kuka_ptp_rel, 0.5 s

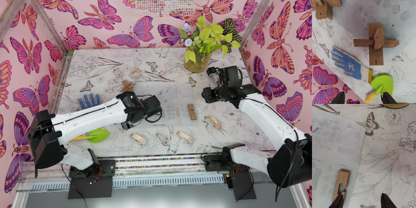R joints 11 66 48 -37 -2 -4, 295 -241 140, 54 15 -83, 26 -96 0, 45. L joints -61 85 66 -77 -35 2, 197 152 149, 45 34 -82, -76 -33 -56, 45. Camera -130 30 825, 48 -3 -88, -4 -100 1

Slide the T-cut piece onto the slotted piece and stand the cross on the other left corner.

END
